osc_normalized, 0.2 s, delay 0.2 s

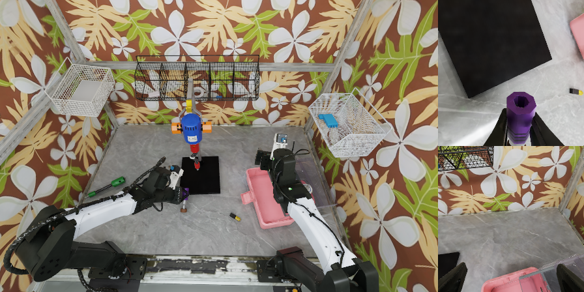R 367 -265 249, 94 -5 -34, -7 -100 -5, 94. L 264 85 78, 40 -53 -75, -34 -84 42, 25. Camera -127 -66 871, 64 1 -77, 2 -100 0

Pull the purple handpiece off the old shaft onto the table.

[0.000, 0.000, 0.000, 0.000, 0.000, 0.000, -1.00, -0.096, 0.073, -0.003, 0.204, 0.127, -0.091, 0.75]
